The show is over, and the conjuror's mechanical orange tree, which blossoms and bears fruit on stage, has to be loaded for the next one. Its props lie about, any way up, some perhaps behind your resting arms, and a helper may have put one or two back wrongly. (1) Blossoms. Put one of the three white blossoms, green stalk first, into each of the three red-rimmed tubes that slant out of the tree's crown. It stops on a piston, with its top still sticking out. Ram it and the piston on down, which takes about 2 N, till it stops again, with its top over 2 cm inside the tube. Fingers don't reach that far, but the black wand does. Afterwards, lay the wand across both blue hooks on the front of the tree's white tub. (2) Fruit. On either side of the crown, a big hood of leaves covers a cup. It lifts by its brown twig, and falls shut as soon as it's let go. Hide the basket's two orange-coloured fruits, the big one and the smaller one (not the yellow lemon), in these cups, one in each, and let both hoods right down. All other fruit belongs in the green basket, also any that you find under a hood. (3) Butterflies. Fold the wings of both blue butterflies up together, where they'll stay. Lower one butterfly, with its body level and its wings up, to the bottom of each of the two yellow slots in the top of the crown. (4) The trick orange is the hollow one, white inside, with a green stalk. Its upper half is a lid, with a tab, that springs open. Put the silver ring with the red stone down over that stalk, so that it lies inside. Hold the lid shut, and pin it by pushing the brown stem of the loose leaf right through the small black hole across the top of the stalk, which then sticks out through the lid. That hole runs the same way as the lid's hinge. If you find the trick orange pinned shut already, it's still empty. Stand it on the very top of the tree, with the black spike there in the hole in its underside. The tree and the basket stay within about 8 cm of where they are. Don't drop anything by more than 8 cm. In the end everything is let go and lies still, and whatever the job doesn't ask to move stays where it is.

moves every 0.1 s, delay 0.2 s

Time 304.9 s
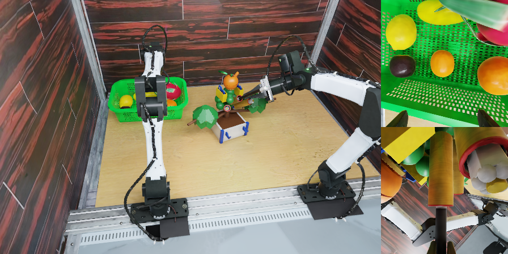C543 R551644445408538501529570435010 L454670485471591531595524520076

hold
R502496497
R504491493
R506487489
R507483484
R508478479
R509474475
R512469470501498500491
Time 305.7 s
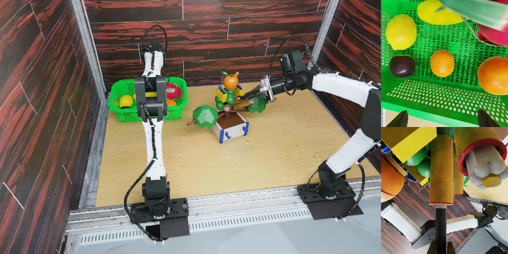C543 R552644444409541504529571436010 L454670485471591531595524520076

R514465467502497499491
R515471471508494495491
R513476476513491492491
R511485481517488490491
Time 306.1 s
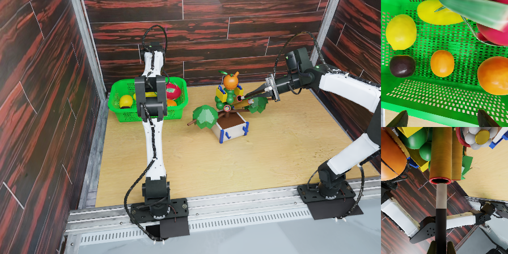C543 R556638439410543506531573439010 L454670485471591531595524520076

R510490483519487489491
R509494484519487488491
R507495485520486488491
R506495486520486488491
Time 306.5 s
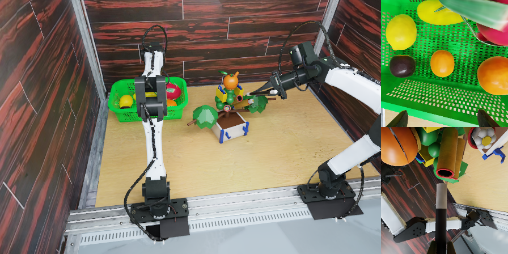C543 R560637438416553509545578457010 L454670485471591531595524520076

R506494487520486488491
R506493488520486488491
R505492488521486488491
R505492488521486488491
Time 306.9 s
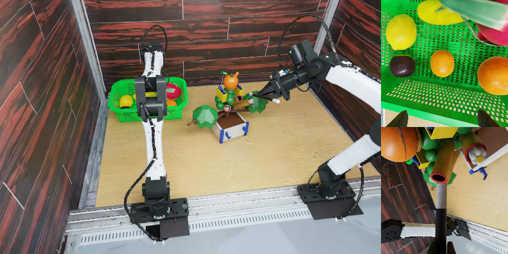C543 R562639437424564513561577478010 L454670485471591531595524520076

R506492489521486488491
R507490489521486489491
R507488490522487490491
R506486489523487490491
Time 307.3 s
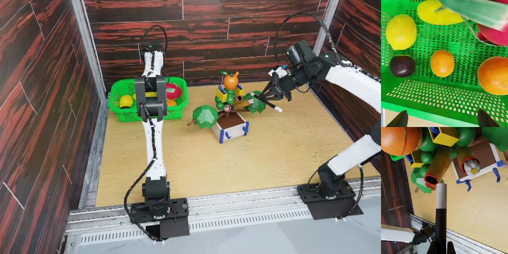C543 R564642437433572519574568501010 L454670485471591531595524520076

R507486488523487490491
R507489489522487490491
R508493490521487489491
R507495491521487489491
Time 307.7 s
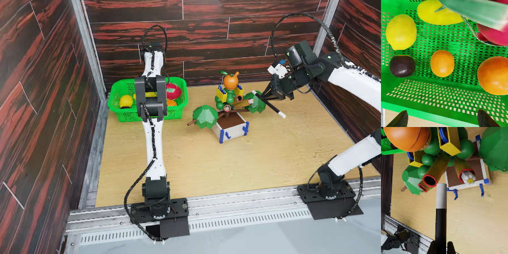C543 R566642437441575529581554524010 L454670485471591531595524520076

R506494493521487489491
R505492494522487489491
R504490495522487489491
R503490496521487488491
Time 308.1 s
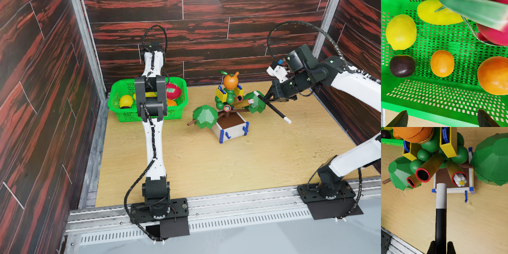C543 R569644436449578537584534543010 L454670485471591531595524520076

R503490497520487487491
R503490498519487486491
R504491497518488486491
R504490497517488485491
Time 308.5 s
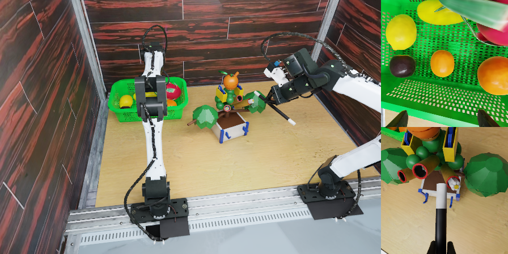C543 R570645437458578547581510558010 L454670485471591531595524520076

R504490497516488484491
R505490498515488484491
R505492498514488483491
R505493498513489481491
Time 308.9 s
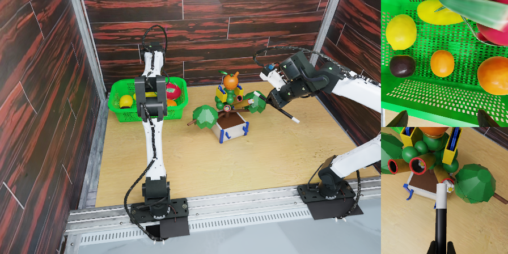C543 R572645438466576555573484566010 L454670485471591531595524520076

R504494498512489480491
R505495498512489479491
R506494499511490479491
R507492498511490480491
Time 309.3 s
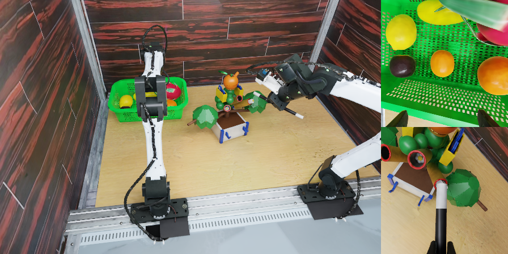C543 R573645439476574563559460570010 L454670485471591531595524520076

R506493499511490479491
R506493499511490479491
R506493499510491478491
R507494499510491477491
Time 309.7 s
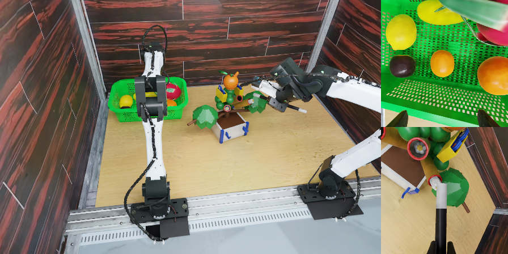C543 R574645440486570570541440569010 L454670485471591531595524520076

R507495499510492477491
R508495499510492477491
R508496499510492476491
R508497500509492476491
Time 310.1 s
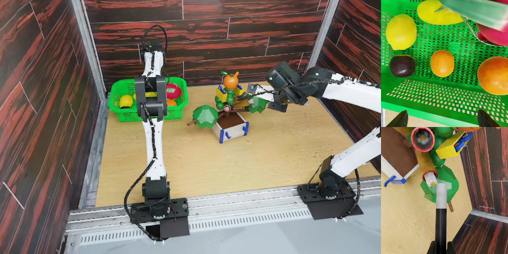C543 R575644441495564577519425563010 L454670485471591531595524520076

R506497500510492476491
R505495501510491477491
R505495501511491478491
R504493502511491478491
